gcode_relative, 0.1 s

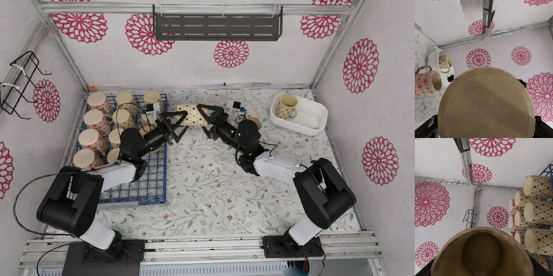R 390 1 265, 66 75 7, 11 -1 -99, 77. L 370 57 259, 53 -84 12, -22 0 98, 91. Camera -104 0 913, 52 -2 -85, -3 -100 1

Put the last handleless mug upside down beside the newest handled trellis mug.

T1 G91 G1 X0.0 Y0.0 Z0.0 A0.0 B0.0 C0.0 S35.8
T2 G91 G1 X2.7 Y0.0 Z1.1 A0.0 B0.0 C0.0 S91.8
